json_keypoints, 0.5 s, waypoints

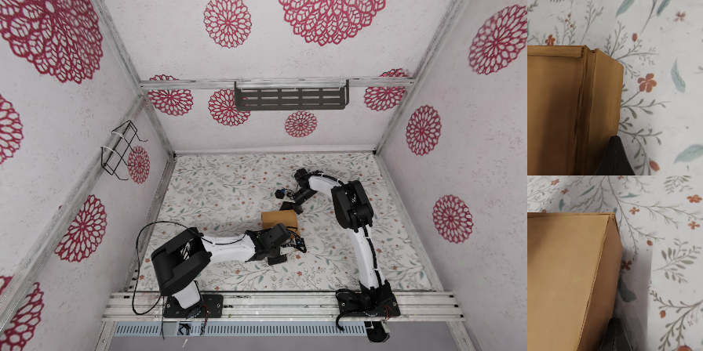R 368 -22 14, -29 72 -63, 96 24 -16, 0. L 188 -19 26, 25 -43 -87, -97 -15 -20, 0. Camera -126 41 891, 63 1 -78, -1 -100 -2
{"right": {"points": [402.9, -108.3, 88.8, 358.5, -24.0, 15.2, 377.6, -19.2, 11.9]}, "left": {"points": [158.2, 32.7, 130.3, 178.5, -20.3, 24.1, 197.8, -17.2, 28.1]}}

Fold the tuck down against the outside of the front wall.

{"right": {"points": [402.9, -108.2, 88.9, 358.0, -24.1, 15.3, 378.1, -19.1, 11.8]}, "left": {"points": [161.8, 32.2, 129.0, 183.7, -20.2, 22.9, 203.0, -17.1, 27.2]}}
